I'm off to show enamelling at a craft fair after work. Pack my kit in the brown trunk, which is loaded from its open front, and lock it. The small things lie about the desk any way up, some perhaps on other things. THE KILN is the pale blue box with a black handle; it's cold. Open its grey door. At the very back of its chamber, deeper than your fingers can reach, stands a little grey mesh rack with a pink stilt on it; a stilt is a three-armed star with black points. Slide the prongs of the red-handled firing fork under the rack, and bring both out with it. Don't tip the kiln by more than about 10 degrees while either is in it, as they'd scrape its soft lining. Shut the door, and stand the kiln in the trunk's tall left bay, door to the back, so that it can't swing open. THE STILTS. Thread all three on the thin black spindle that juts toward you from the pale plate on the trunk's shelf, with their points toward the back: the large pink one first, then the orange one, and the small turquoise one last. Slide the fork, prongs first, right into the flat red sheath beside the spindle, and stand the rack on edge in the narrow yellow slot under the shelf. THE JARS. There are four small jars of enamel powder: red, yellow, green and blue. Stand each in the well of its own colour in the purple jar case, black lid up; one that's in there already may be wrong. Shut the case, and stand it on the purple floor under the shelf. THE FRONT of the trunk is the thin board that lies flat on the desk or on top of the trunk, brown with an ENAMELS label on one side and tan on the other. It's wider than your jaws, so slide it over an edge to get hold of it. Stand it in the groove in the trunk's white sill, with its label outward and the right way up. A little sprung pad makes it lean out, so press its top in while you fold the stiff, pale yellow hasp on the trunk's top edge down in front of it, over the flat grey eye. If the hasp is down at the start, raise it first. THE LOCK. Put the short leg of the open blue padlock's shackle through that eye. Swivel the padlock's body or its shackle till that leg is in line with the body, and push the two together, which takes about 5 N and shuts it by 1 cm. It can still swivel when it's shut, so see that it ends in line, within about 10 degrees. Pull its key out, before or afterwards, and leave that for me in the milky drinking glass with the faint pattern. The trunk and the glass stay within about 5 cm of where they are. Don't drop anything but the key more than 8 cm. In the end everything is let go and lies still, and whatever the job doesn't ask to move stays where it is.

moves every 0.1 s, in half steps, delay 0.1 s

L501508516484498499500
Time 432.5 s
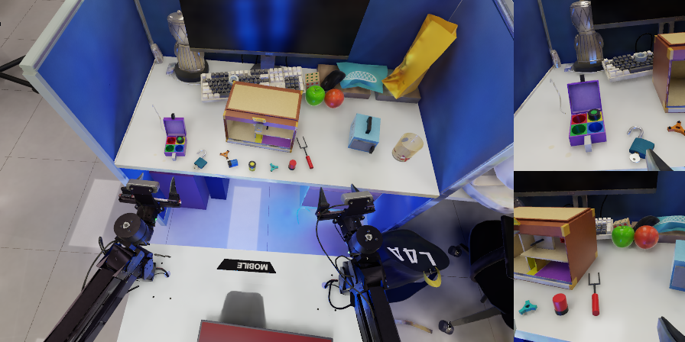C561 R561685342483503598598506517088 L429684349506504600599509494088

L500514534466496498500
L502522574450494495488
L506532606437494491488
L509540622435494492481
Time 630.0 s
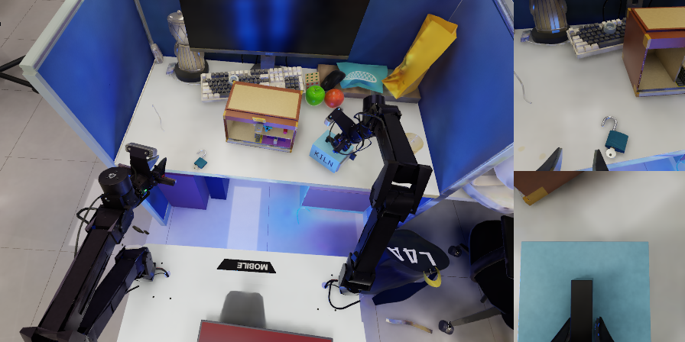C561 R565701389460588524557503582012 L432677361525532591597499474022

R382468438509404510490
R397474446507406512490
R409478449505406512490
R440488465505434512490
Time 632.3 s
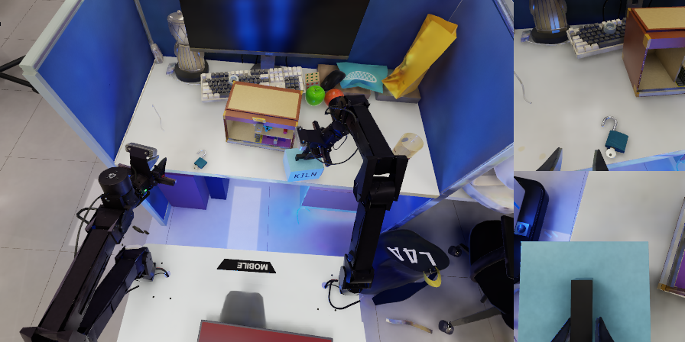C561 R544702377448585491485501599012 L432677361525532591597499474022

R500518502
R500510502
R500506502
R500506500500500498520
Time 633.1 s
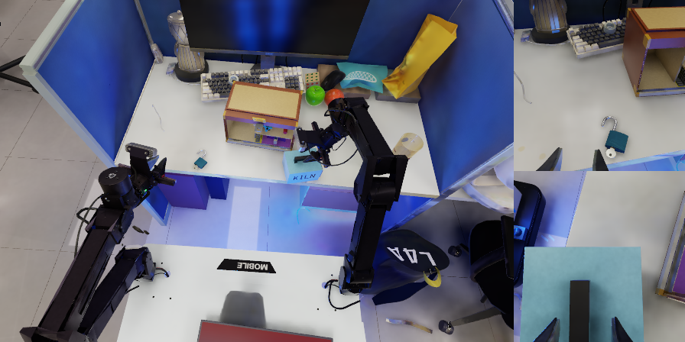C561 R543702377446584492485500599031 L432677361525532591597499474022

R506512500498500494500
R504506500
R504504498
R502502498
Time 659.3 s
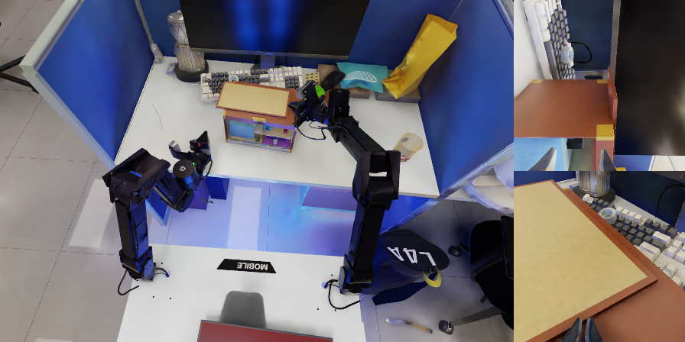C561 R530686422427531561565500576002 L460696396517501599498400501030

R484504503
R486502503
R484502503
R484502505
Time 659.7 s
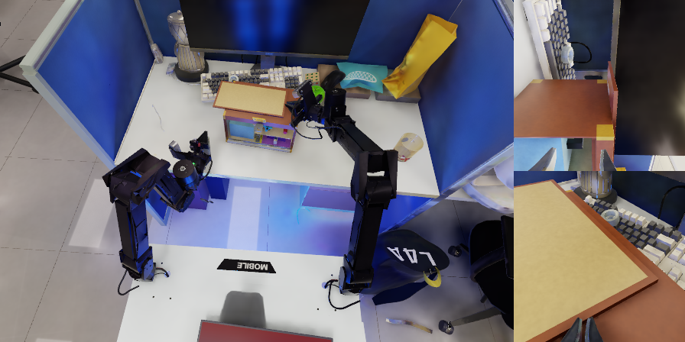C561 R528686423428532561565501576001 L460696396517501599498400501030

R484502505
R484502503
R484502503
R484504503
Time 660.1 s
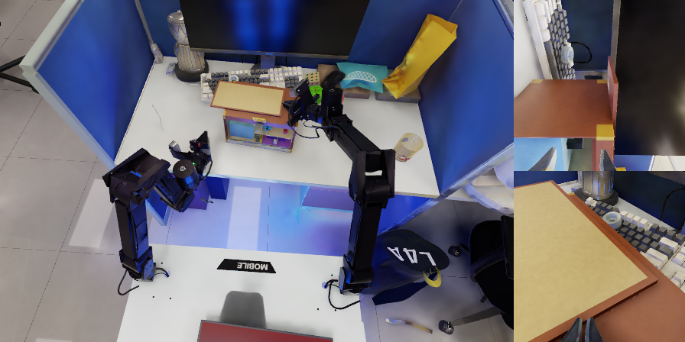C561 R526686423428531561565500576001 L460696396517501599498400501030

R484504503
R484502503
R484502503
R484504503
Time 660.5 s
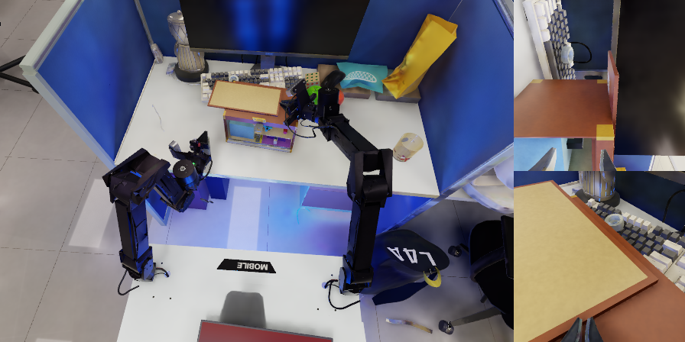C561 R523686424428531561565500576001 L460696396517501599498400501030

R484504503
R484504503
R486502501
R488504501
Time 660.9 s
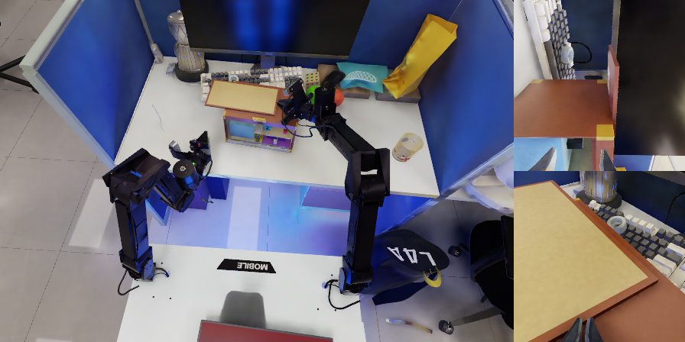C561 R521686424428531561565500576001 L460696396517501599498400501030

R492504500
R496504500
R498502500
hold
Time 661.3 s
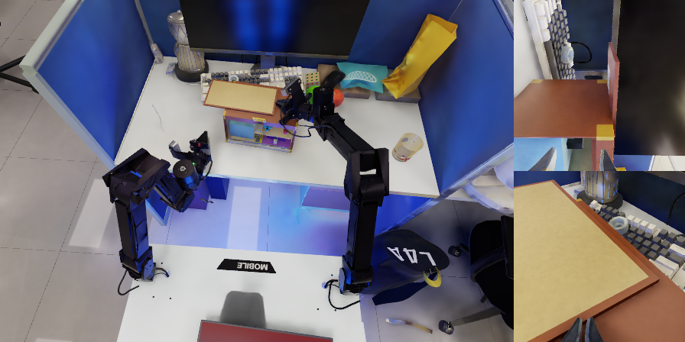C561 R520686424428532561565501576001 L460696396517501599498400501030

hold
hold
hold
hold
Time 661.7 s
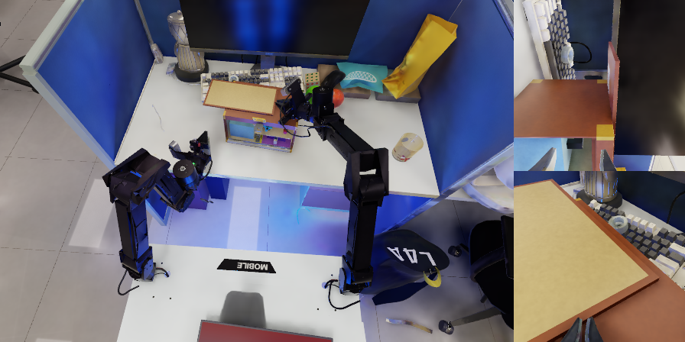C561 R520687424428532561565501576001 L460696396517501599498400501030

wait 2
R514486497 L503482520
R528472494 L508462540
R540456470500512502500 L511456557
R549440447504524502500 L514464565498500502500
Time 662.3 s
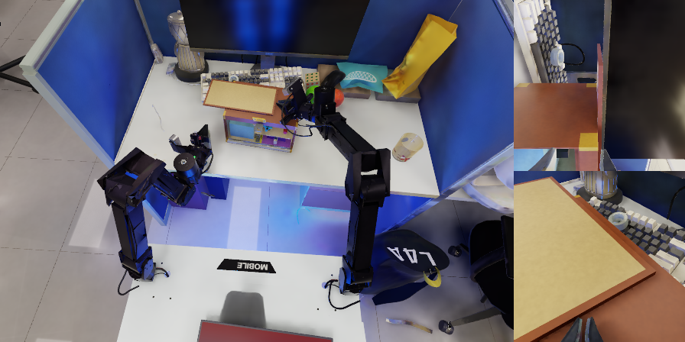C561 R524685422430534562567503574001 L462689403516499599497400499030

R560452423506530502500 L513484561
R571474406506532502500 L513500555
R579488398504534500500 L510514541
R581486399506534500500 L506510532
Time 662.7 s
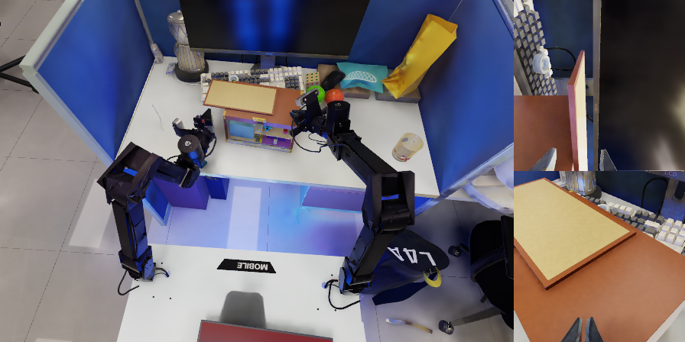C561 R535681403443535574580503560001 L464687414515500599498400500030

R579484398506532502500 L503506516
R579488398504530502500 L502506506
R578490396504530500500 L502506502
R576494394502530500500 L502504502
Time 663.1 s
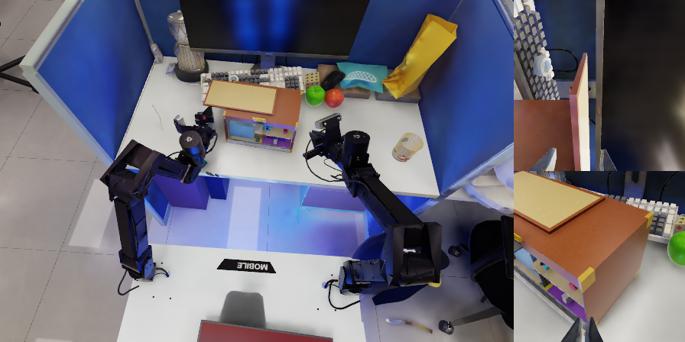C561 R549678381458532585590502543001 L464687415515500599498400500030

R576500394500530500500 L502504502
R578504392498532500500 L502504502
R578506390498534500500
R576508390496534500500
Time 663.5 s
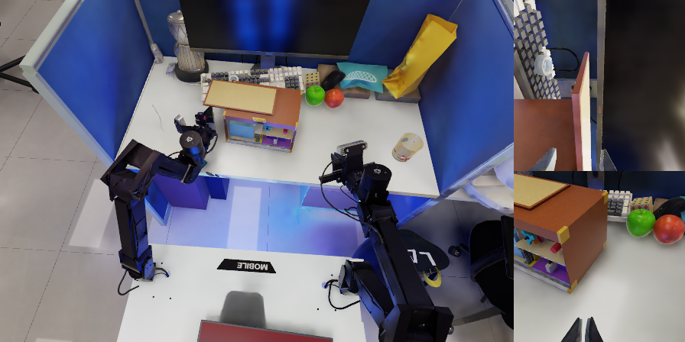C561 R563677360476530592597501524001 L464687416516500599499400501030

R559512415496530500500
R541514440494526500500
R522514469494516502500
R513510489496508500500
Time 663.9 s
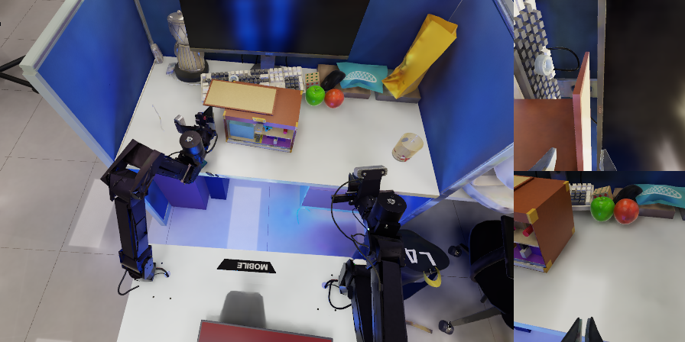C561 R572677347491531595600501509001 L464687416516500599499400501030

R506506500
R504502502
R504502502
R504502500
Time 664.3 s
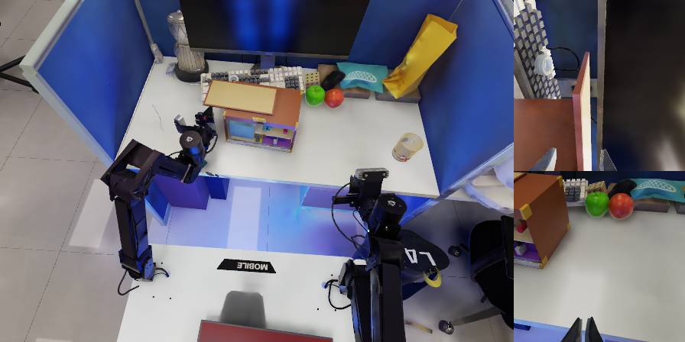C561 R572678347492532594600502508001 L464687416516500599499400501030

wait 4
L505500518
L508500536
L510502543
L510504543498498500500
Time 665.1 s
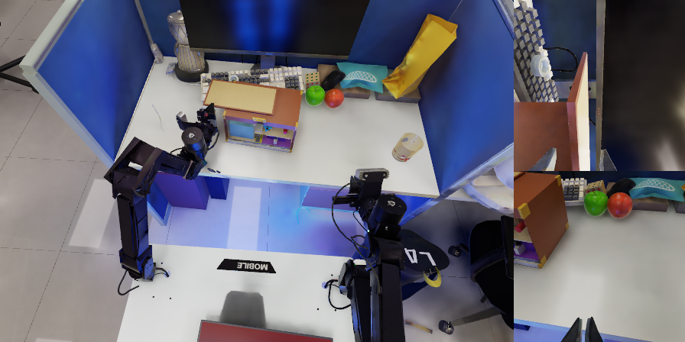C561 R572678347493532594600502507001 L466687422516500599498400500030

L506504530
L503504516
L498502506
hold
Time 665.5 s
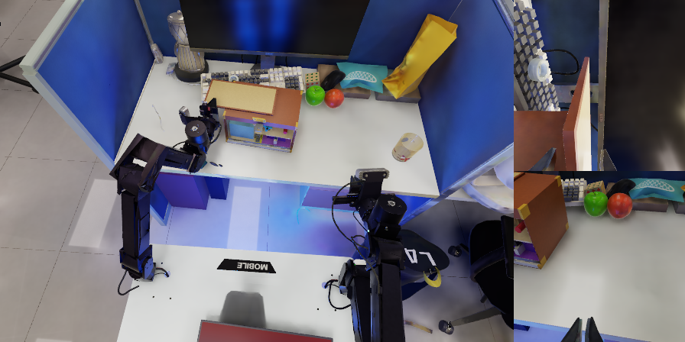C561 R572678347493532594600502507001 L467688426516501599499400501030

L500498500500498500482
L500496500500498500482
L500498500500498500479
L500496500502500500487
